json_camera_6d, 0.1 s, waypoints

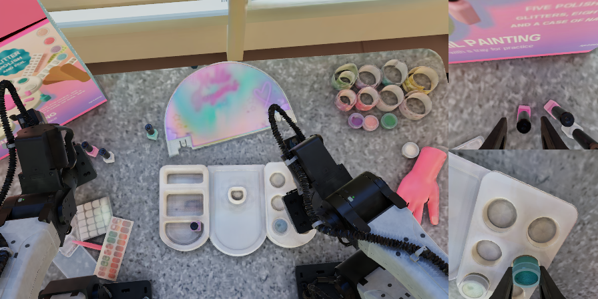R 145 95 757, -7 11 99, 92 -39 11, 27. L -293 18 777, -26 -27 93, 89 -44 12, 35. Camera 815, 0 -25 -97
{"right": {"position": [0.145, 0.095, 0.757], "rotation": [-0.397, -0.915, 0.070, 0.915, -0.389, 0.105], "gripper": 0.027}, "left": {"position": [-0.293, 0.018, 0.777], "rotation": [-0.380, -0.854, -0.357, 0.888, -0.444, 0.118], "gripper": 0.035}}

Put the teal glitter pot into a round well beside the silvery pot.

{"right": {"position": [0.145, 0.096, 0.757], "rotation": [-0.400, -0.914, 0.072, 0.914, -0.392, 0.105], "gripper": 0.021}, "left": {"position": [-0.293, 0.018, 0.777], "rotation": [-0.380, -0.852, -0.360, 0.886, -0.447, 0.123], "gripper": 0.036}}
